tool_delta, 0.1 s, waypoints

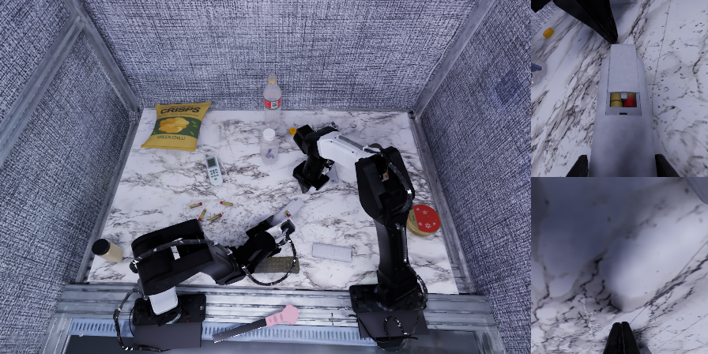R 115 858 457, -14 98 -14, 72 0 -70, 0. L 7 856 329, 42 49 77, 59 49 -64, 44. Camera 882, -2 86 51, 100 3 0

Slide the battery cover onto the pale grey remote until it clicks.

R500500500500499500500 L512490501509503506476
